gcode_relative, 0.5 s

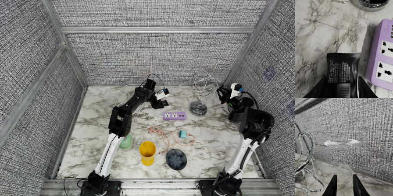R 533 -407 189, 85 51 13, 53 -84 -12, 26. L 512 -31 59, 17 -61 -77, -95 -30 3, 50. Camera -122 64 893, 64 0 -77, 0 -100 0

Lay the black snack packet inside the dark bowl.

T1 G91 G1 X0.0 Y0.0 Z0.0 A0.0 B0.0 C0.0 S25.5
T2 G91 G1 X0.6 Y-0.2 Z1.5 A-0.2 B-0.1 C0.0 S46.9
